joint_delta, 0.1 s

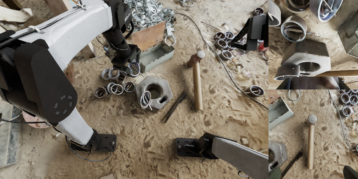R joints -12 77 98 -83 -6 -12, 280 -271 307, 49 1 -87, 2 -100 1, 92. L joints -19 107 93 -79 21 -79, 304 63 136, -15 -33 -93, 87 -49 3, 64. Camera 38 26 542, 38 6 -92, 5 -100 -4

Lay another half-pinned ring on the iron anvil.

L482537450549601488459
